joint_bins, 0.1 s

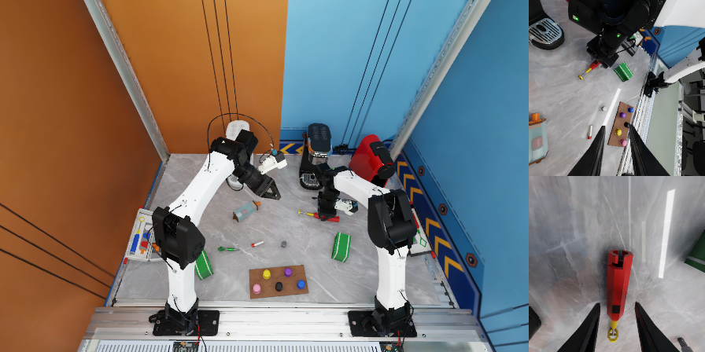R joints 19 122 94 -61 0 116, 383 -179 33, 0 0 -100, -99 14 0, 45. L joints -25 112 119 -82 43 24, 320 29 257, -13 -70 -70, -78 -36 50, 31. Camera -123 59 877, 64 1 -76, 1 -100 0

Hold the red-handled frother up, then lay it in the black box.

128 128 127 129 128 128 123 128 128 128 128 128 128 86
